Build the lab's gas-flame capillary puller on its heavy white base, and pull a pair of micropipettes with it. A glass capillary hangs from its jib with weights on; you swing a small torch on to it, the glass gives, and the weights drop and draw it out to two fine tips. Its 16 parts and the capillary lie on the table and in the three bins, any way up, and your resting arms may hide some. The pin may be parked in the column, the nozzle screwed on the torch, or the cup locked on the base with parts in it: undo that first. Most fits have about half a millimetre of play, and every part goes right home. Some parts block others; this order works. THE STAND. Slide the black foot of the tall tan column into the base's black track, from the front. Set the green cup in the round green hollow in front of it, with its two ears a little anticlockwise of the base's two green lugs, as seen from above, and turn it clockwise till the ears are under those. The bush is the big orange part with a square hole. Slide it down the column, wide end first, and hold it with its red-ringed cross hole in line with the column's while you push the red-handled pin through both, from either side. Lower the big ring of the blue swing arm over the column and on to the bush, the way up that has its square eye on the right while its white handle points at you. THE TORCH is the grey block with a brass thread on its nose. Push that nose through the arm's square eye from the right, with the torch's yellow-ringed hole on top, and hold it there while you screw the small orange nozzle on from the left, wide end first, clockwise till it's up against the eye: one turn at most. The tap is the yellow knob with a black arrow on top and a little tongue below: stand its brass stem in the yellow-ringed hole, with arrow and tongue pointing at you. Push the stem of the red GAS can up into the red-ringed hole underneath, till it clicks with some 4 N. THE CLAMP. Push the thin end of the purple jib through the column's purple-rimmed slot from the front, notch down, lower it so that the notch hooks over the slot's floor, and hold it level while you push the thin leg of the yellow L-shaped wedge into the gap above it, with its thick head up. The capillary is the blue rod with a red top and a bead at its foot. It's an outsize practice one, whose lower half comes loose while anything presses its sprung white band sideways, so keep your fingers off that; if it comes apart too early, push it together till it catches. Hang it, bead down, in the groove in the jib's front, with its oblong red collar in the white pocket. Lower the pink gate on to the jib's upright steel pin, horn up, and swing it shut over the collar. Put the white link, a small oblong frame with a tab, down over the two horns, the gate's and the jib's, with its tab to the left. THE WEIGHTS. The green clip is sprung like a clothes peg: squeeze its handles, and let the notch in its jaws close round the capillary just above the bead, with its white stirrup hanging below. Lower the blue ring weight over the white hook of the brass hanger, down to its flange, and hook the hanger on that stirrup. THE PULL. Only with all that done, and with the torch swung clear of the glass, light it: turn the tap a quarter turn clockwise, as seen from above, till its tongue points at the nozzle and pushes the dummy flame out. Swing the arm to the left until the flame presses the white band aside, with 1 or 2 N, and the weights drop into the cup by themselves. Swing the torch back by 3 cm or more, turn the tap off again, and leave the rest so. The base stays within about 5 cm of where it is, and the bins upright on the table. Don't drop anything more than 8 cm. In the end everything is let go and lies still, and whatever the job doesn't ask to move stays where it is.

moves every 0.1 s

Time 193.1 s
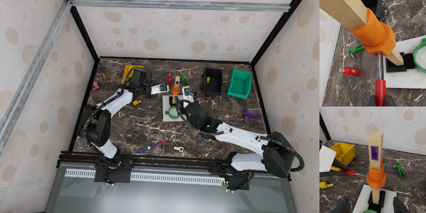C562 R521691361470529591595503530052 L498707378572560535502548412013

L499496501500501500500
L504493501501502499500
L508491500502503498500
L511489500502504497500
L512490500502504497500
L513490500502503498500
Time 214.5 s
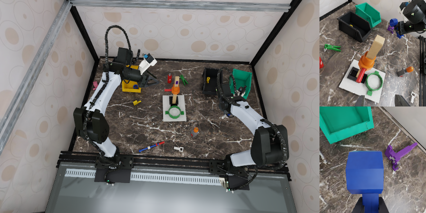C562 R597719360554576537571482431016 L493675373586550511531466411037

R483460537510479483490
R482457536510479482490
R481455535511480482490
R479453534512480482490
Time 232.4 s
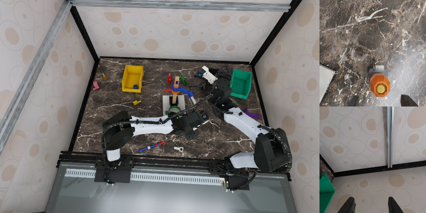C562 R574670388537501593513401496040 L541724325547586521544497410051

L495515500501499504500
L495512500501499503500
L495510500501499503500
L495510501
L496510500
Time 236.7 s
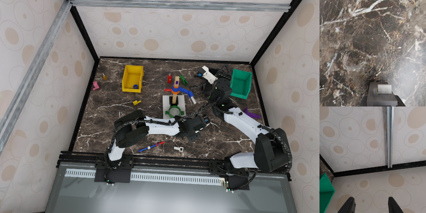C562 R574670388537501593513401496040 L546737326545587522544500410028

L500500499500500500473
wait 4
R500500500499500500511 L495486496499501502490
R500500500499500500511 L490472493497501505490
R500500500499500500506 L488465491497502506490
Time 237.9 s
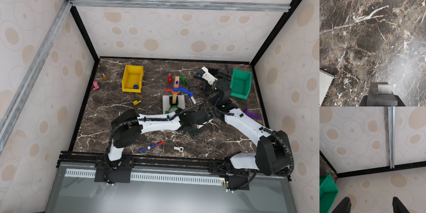C562 R573670387535503593517401497051 L545724326541590517544497410028

R496504499 L494485499
R498503500 L496489497
R498501500 L499487499
R498501500 L501486500500501497490
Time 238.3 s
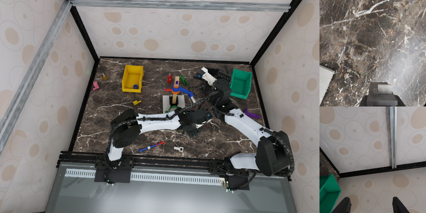C562 R573671386535505594518402498051 L543724326538591515543497410028

R498500500 L502485501501501496490
R498499500 L502487502501500496490
R498499500 L502490502501500497490
L502496502
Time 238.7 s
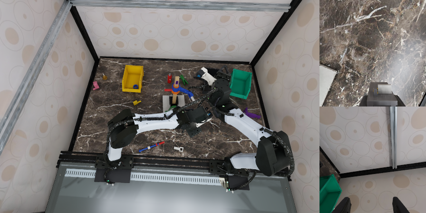C562 R572671386535505594518402499051 L543720326541590515542496410028

hold
L501502500
L501502500
L501502500
L501502500
L501502500
L501502500
L501502500
L500502500
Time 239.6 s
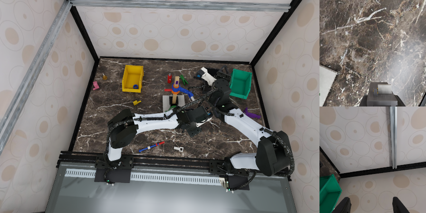C562 R572671386535505594518402499051 L544720326542589516542496410028

L500502500
L500502500
L499502500
L499503500
L499502500
L499502500
L490499496501497495490
L480495492503494488490
R496501497500497501500 L472483500506491486490
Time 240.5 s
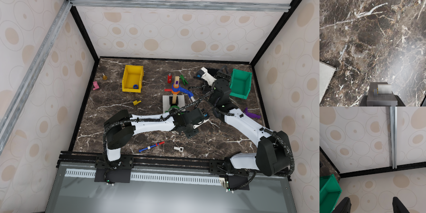C562 R572671386535505594518402499051 L538722324544588517544495410028

R492502495500494503500 L476465513510489484490
R489502493500492504500 L489456523512489484490
R488504491499490505500 L487458527513489485490
R486509489498488506500 L481464527512488487490
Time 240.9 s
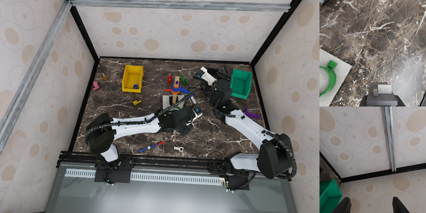C562 R570668385530504595523403497051 L533710329555578529551496414028

R487515490497488505500 L480470524511489489490
R484518486496486505500 L481467524511489488490
R481518483496484506500 L482463525512489487490
R481516482497484507500 L483466523511489487490
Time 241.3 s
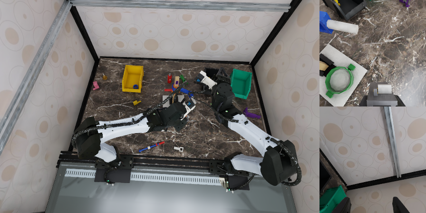C562 R566669381518505598529404499051 L528701335560569541558498419028

R480514481498483508500 L482463524512489487490
R479515480497482508500 L482462524513489486490
R480516481497482507500 L483465523512490487490
R479516480497482507500 L482463524512489486490
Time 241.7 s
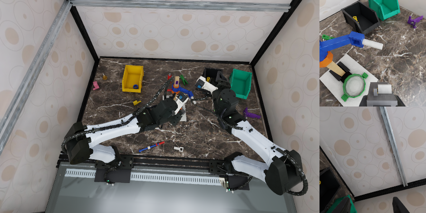C562 R561669375503504600537407503051 L522691342563557553565498424028

R478516480497481508500 L482460525513489486490
R479517481497482507500 L483462523513490487490
R477516479497481508500 L480461523513490487490
R475515476497480509500 L477462524512489487490
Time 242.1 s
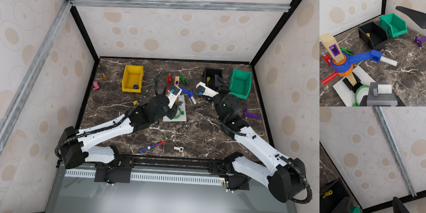C562 R556669370487502599544410508051 L517681348564544563572497430028

R479515480497483507500 L481470519510491489490
R478514478497481508500 L489479512508494492490
R477515476497479508500 L496488506505497495490
R474516472498477510500 L498493504504498497490
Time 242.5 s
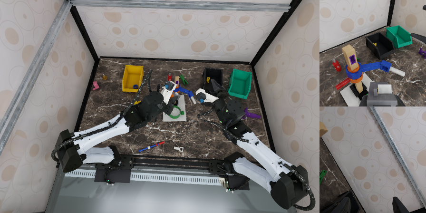C562 R551670363470500595550414515051 L514675351563537568575495434028

R473513470499476511500 L498495503504498498490
R472510469500475512500 L498495503503498498490
R472506469501475513500 L498495503503498498490
R472503467502474514500 L498495502503499498490
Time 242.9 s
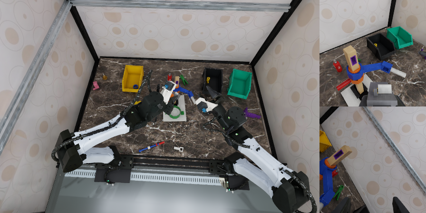C562 R544672355451495587554420526051 L514675352563535569575496434028

R472501467502474514500 L499495502502499498490
R472499467503473514500 L499496501
R472497467505473514500 L500497501
R469503479504473511500
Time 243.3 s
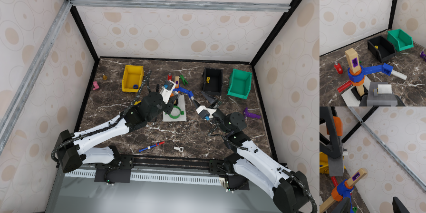C562 R536671347433484573557427537051 L513674352563533570576496435028

R467509490503473509500
R475509496501479506500
R483511497500485504500
R492503495501490504500
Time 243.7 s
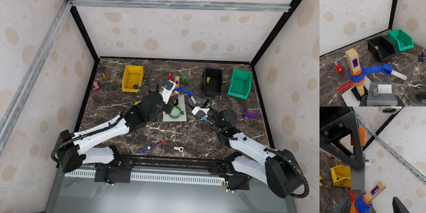C562 R528676348421483559552430550051 L513674352563533571576496435028

R493506499500492502500
R494513503498494500500
R495512503498496500500
R496508503498496500500
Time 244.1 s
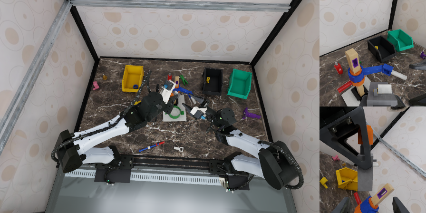C562 R525680349418484555549432554051 L513674352563533571576496435028

R497506503499497500500
R497506503499497500500
R497507504498497500500
R498507504498497500500
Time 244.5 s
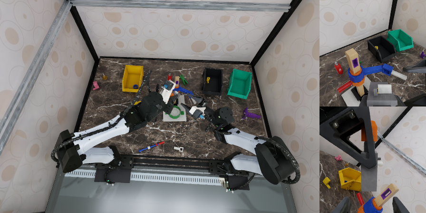C562 R524681351417485553548432556051 L513674352563533571576496435028

R499505502
R500503501
R501502500
R501503500
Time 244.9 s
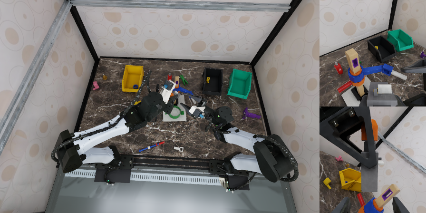C562 R523682351416485552547433557051 L513674352563533571576496435028

R501503500
R501504500
R501504500
R501503500
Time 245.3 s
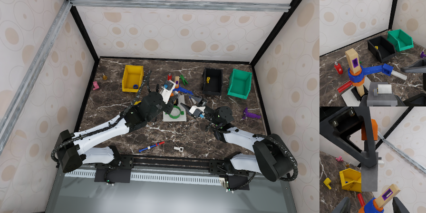C562 R524682351416485552547433557051 L513674352563533571576496435028

R501503500
R501502500
R500502500
R500502499
R500502500
R500502500
R500502500
R500502500
R500502499
R500502500
R500502500
R500502500
R500502500
R500502500
R500502500
hold
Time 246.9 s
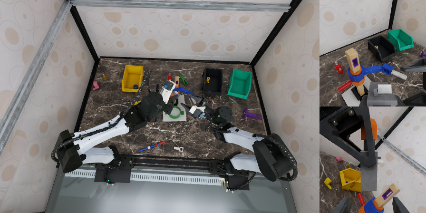C562 R524682351416485552547433557051 L513674352562534571576496435028

hold
hold
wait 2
R494500503500501501500
R488499507
